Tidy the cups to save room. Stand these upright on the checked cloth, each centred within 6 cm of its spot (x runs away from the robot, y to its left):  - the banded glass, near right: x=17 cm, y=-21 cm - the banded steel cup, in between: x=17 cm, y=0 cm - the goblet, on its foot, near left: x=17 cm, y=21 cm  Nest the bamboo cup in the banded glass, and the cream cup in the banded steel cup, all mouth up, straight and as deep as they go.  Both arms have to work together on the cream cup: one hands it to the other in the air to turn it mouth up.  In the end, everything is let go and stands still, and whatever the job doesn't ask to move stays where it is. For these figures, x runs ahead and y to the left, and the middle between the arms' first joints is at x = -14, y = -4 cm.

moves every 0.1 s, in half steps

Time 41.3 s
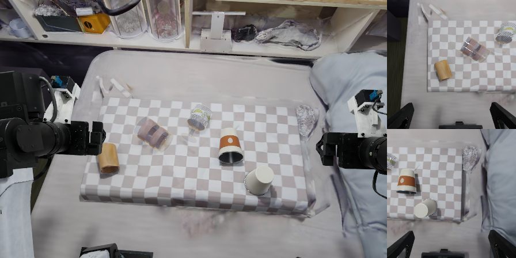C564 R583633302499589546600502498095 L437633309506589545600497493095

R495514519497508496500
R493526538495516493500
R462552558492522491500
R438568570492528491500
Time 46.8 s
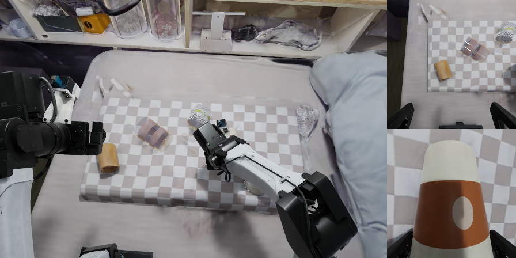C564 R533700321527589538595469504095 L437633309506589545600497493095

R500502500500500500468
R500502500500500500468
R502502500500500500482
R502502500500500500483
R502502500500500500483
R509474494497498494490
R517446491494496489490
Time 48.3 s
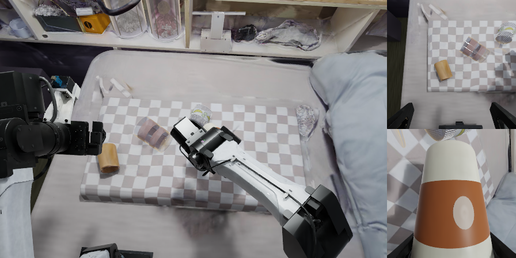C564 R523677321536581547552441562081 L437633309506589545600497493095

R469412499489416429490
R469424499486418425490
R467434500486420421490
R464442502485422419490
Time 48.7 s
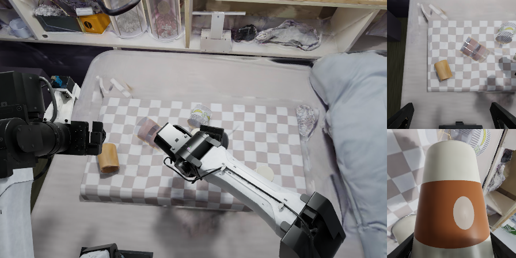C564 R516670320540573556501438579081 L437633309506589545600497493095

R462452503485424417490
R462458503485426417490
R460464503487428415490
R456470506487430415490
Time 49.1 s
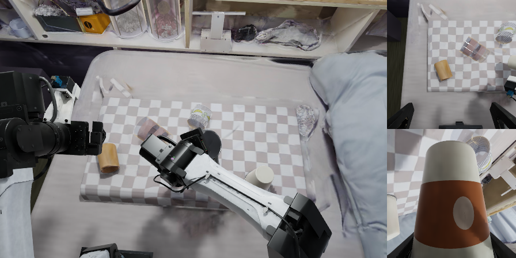C564 R509669318543564564451457576081 L437633309506589545600497493095

R450480507489432417490
R447490510491436418490
R455506508496446432490
R462522503497454440490
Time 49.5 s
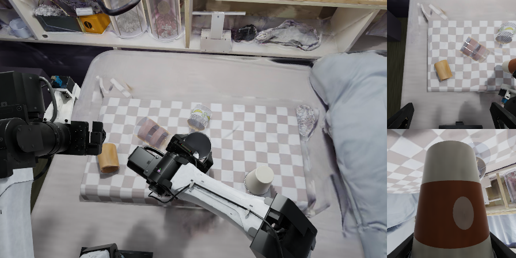C564 R502673318542555573420485557081 L437633309506589545600497493095

R482538499498470456490
R489542498501482469490
R496536499505490481490
R498526500506494489490
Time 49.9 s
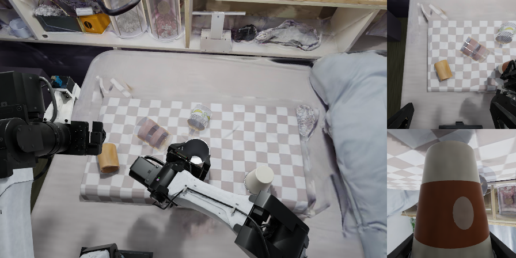C564 R501682317542552574413499550081 L437633309506589545600497493095

R499522496504496491490
R499522494503498491490
R499512494503498491490
R499504494503498491490
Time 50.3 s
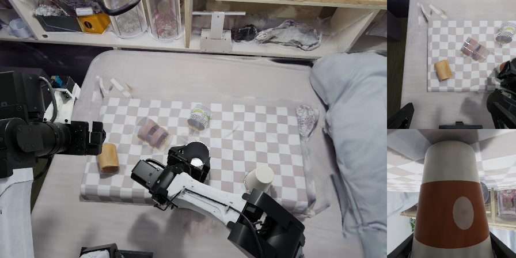C564 R501686317543551575413501549081 L437633309506589545600497493095

R499498494503498493490
R499498494501498494490
R499498494501498494490
R499498494501498494490
R499498494501498494490
R499498494501498494490
R499498496
R499498496
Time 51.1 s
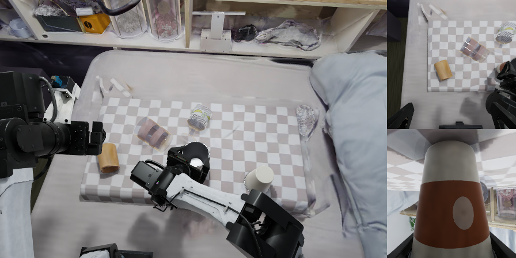C564 R501686317543550575413501549081 L437633309506589545600497493095

hold
hold
hold
hold
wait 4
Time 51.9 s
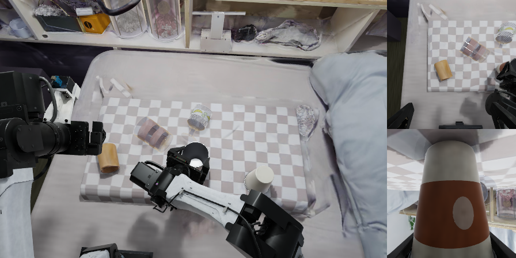C564 R501686317543550575412502548081 L437633309506589545600497493095

R502496500502500500515
R500496500502500500515
R500496500502500500512
hold
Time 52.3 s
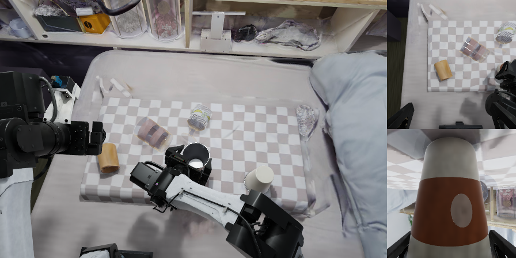C564 R501686317543549576412502548094 L437633309506589545600497493095

R505490483498504498500
R510482468497506494500
R502466453497506496500
R488452447500506498500
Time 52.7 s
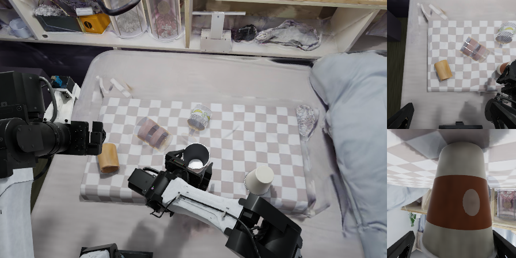C564 R501683312545549575413507548094 L437633309506589545600497493095

R483450442496508503500
R487454437492510503500
R520460429483520505500
R547464422473528509500
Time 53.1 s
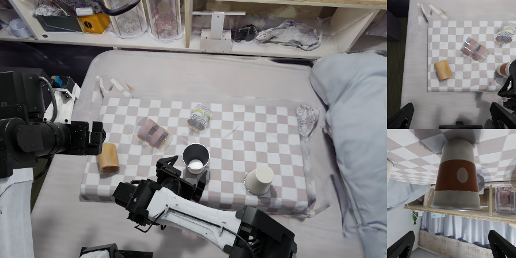C564 R498676303546551573414506550094 L437633309506589545600497493095

R581464430470534514500
R598456437473538521500
R617454450483538528500
R631464460487540529500
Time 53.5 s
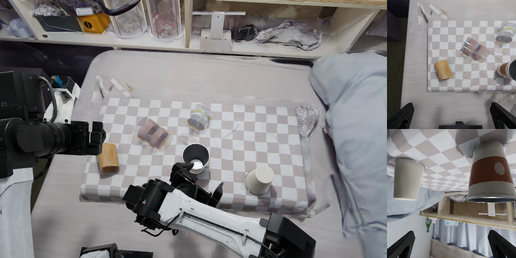C564 R508671295551560562420507559094 L437633309506589545600497493095

R639488473491538528500
R635506480493536528500
R614526489497528527500
R592536502501522526500
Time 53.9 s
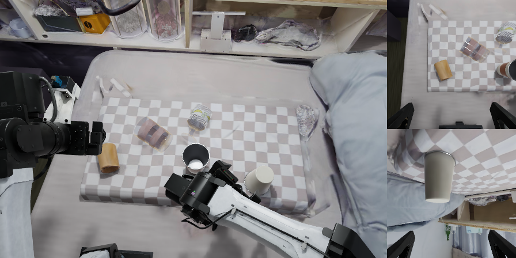C564 R534671292557566549433502574094 L437633309506589545600497493095

R561546509500514520500
R541550515499508514500
R525542512498504511500
R521534504497504509500
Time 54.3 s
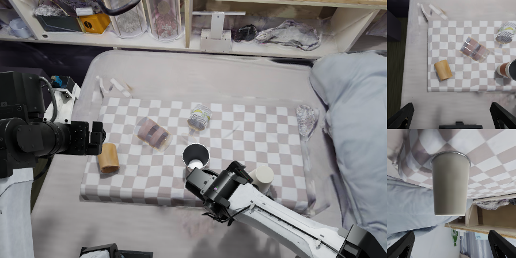C564 R543679294558567545437503578094 L437633309506589545600497493095

R509516503500504510500
R502504502500502510500
R498498502500502510500
R500498500500502510500
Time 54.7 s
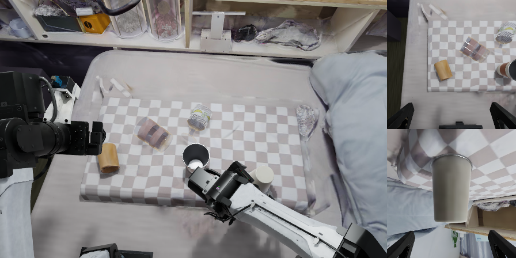C564 R544680294558568545437503577094 L437633309506589545600497493095

R500498498500504510500
R500496498500504510500
R502496498500504510500
R502496498500504510500
R502496498500504510500
R502496498500504510500
R500496498500504510500
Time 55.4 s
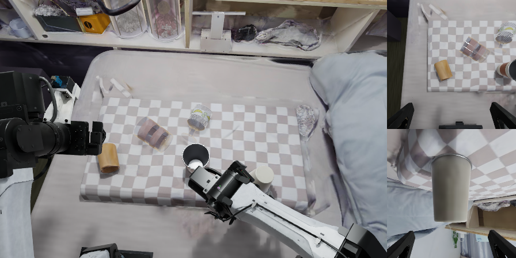C564 R544680294558568545437502578094 L437633309506589545600497493095

R499498496499502508500
hold
R498502498
hold
R496512511503498506500
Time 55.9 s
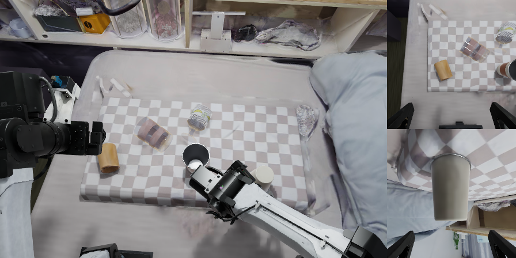C564 R544680294556569545438501578094 L437633309506589545600497493095

R494522523505494507500
R504536532505496505500
R513542536505496505500
R521546535
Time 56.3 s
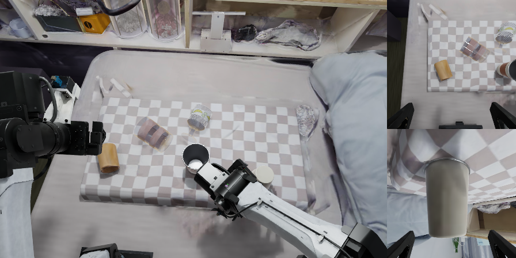C564 R546685297555570545437499578094 L437633309506589545600497493095

R526548530502498502500
R523542526502498500500
R518536523502500500500
R515530516
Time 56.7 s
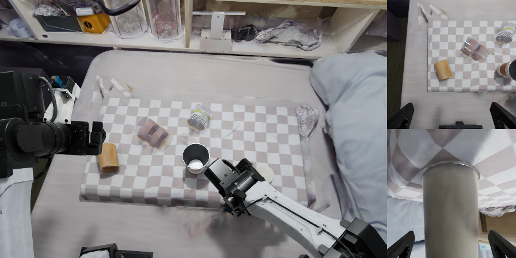C564 R551691300555570545438499578094 L437633309506589545600497493095

R514526508499500496500
R507518505497500496460
R503512506499500496460
R503510504499500496468
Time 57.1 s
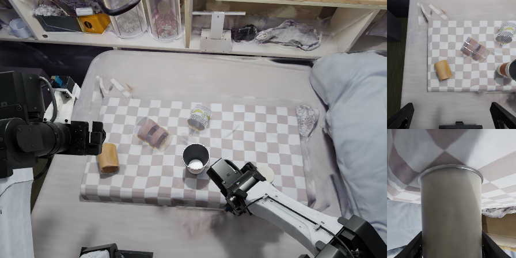C564 R552693300556570544438500578067 L437633309506589545600497493095

R503510504499500496478
R503508504500500498478
R503508504500500498478
R506486497495502495490
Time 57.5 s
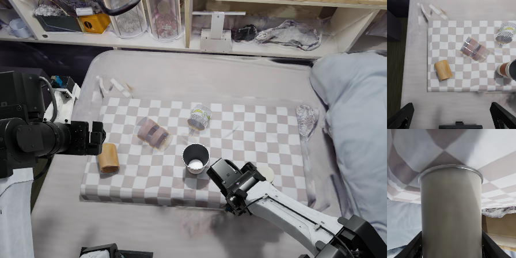C564 R552693300556570544438500578067 L437633309506589545600497493095

R510464490493502493490
R494446503501504506490
R473432521514504524490
R454420539531506545490
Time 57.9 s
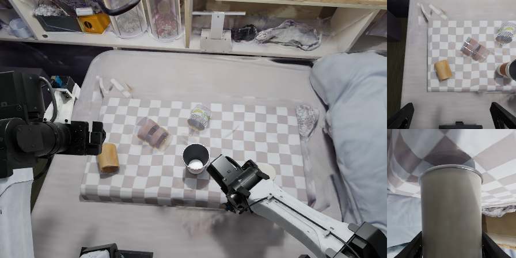C564 R551687301553572545438498578067 L437633309506589545600497493095

R444416549539508558490
R438414552543510567490
R433414557544510573490
R433414557545508579490 L524500522507488481500
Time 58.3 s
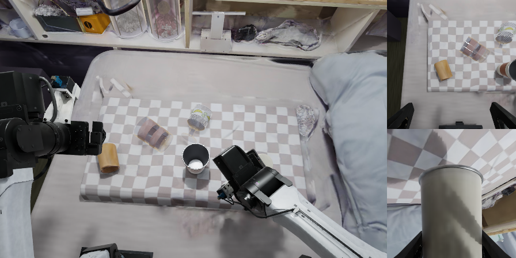C564 R545675306534576555446468578067 L437633309506589545600497494095

R431410559544506584490 L547500546513476461500
R431406559544502586490 L587514551508470442500
R429404560544500586490 L616524548502470431500
R429404560544496586490 L636528530492470422500
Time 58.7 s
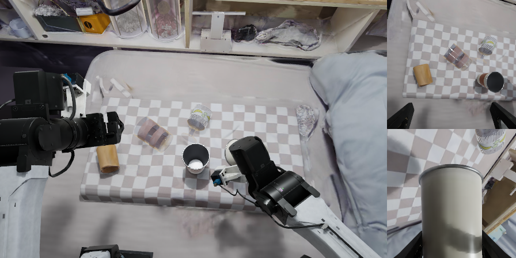C564 R539665311509574567464440571067 L449637314521586547596474505095

R431406557544494587490 L641528515487468419500
R436410552542490588490 L640516501483466418500
R438410548542486588490 L639504493481466418500
R439408544541482590490 L635486492481468418500
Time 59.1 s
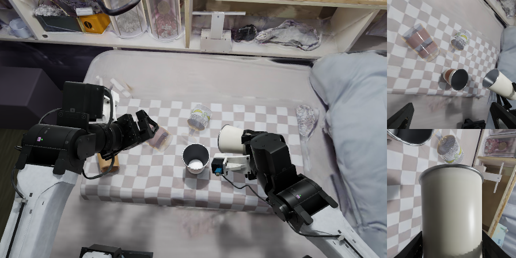C564 R534658316485563576487423562067 L470643313545579542580444522095

R440408539541478592490 L631478493479468418500
R456434528533480590490 L630472497477474419500
R469458518522482586490 L630466501475478419500
R490492510507494564490 L634464508472486422500
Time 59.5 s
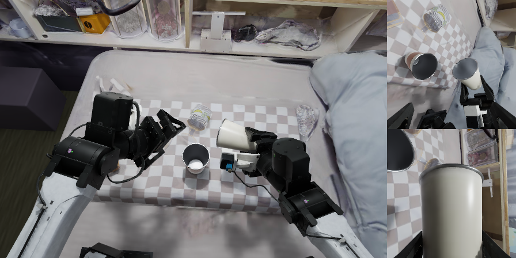C564 R534660318464552578513421559067 L490643311566565539552424539095

R503514508500502543490 L636462512470492422500
R499502508501502526490 L637482514465502433500
R494494509504502520490 L637508514461508442500
R486478515509500517490 L618532513466512459500
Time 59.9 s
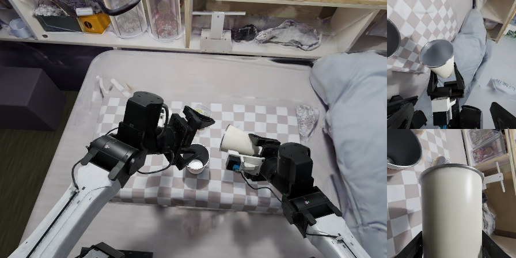C564 R537666317462554575522426564067 L510645312582550528530421554095

R484472515511498514490 L600544512473514472500
R485468517513498514490 L569538522485510482500
R483466517513498514490 L548534530492506487500
R483466517513496514490 L529528527496504491500
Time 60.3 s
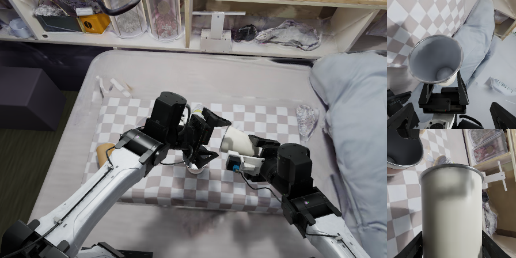C564 R537667316463554575523427564067 L520654316586548520527426561095

R485466517512496512490 L522522522497504494500
R485464517514496512490 L514512512499504494500
R485464517514498512490 L511502504
R485464519514498512490 L508492501501502494500
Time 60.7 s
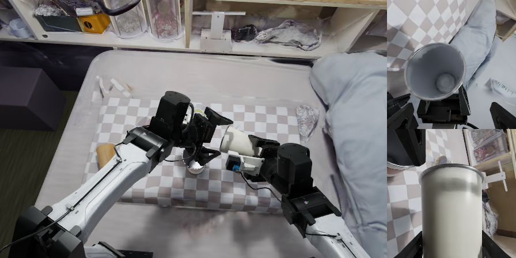C564 R537667316462555575523427565067 L521657318586547519527426562095

R485464517514498512490 L508494499
R485464519514498512490 L506496499
R487464519514498512490 L506496497
R487464519514498512490 L504498497
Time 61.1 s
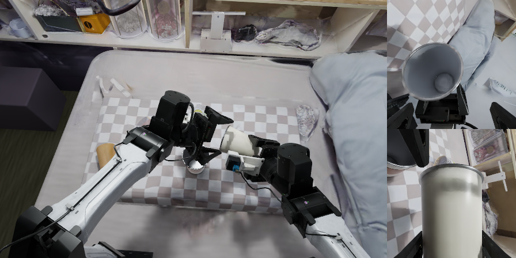C564 R537667316462555575523427565067 L521656319586547520526426562095

R487464519514498512490 L504498497
R485464517514498512490 L504498497
R485464517514498512490 L506498497
R487466517514498512490 L505498495
R487468517512498510490 L505498495
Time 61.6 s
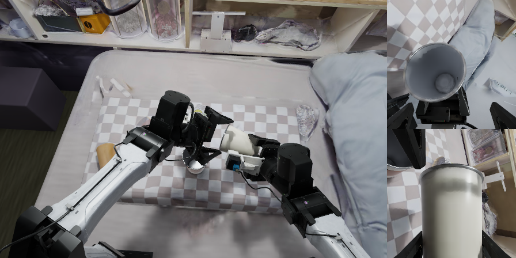C564 R537667317462553575524427564067 L521656319586547520526426562095

R486470515512498510490 L504498497
R486470515512496510490 L504498497
R488470514512498510490 L504498497
R488470514512498510490 L505498495
R488470514512498510490 L505498495
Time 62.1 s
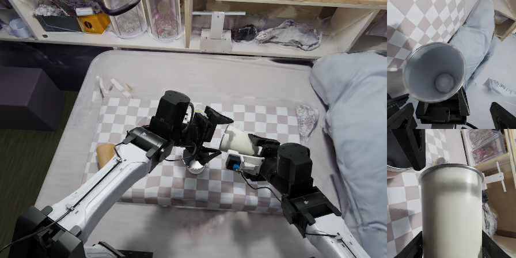C564 R536667317462553575524427564067 L521656319586546519526426562095

R488470514512498510490 L504498497
R488470514512498508490 L504500497
R488470514512498508490 L504500497
R488470514512498508490 L504500497
R488470514512498508490 L504500497
R488470514512498508490 L504500497
R490472514512498508490
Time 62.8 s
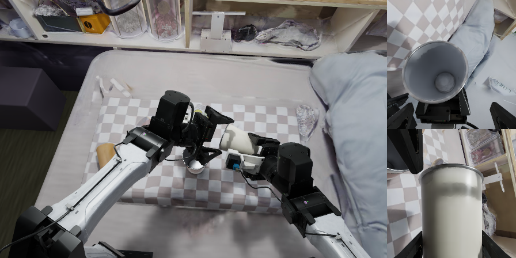C564 R536666317461552576525426563067 L522656318587546519526425561095

R492476512509498506490
R496482509507498505490
R497488505 L500504498
R497490505 L500504498
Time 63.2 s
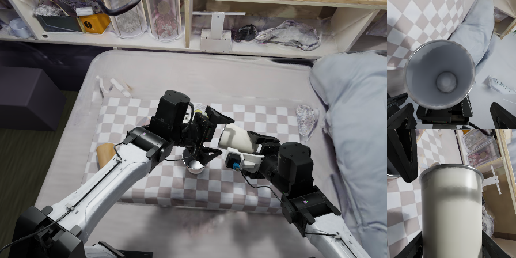C564 R535664318459549577525425561067 L522656318587545518525425561095

R497490505 L500504500
R499492504
R498492502
R498490502
R498492502
R499492504
R499492504
R498492502
R498492502
R498492502
R498492502 L504498511505502495500
R498492502 L508496523510504488500
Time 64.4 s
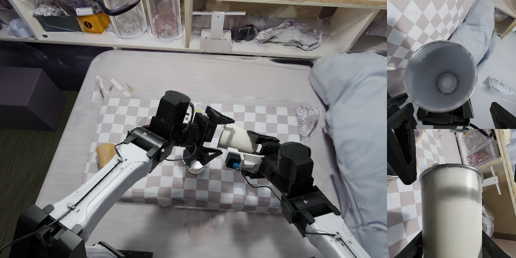C564 R535664318459549577525425561067 L523656319588544518525425561095

R498492502 L501518530508502488500
R500492502 L490540532504498489500
R500494502 L488546533499496494500
R500494502 L494540534
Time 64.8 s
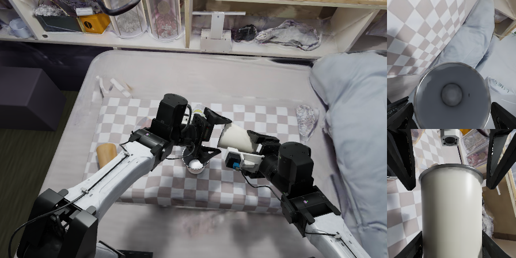C564 R535664318459548577526425561067 L522664322589542518523425562095

R500494502 L503520528502498498500
R500494502 L504512522
R500494502 L501500516
R500494502 L498494513
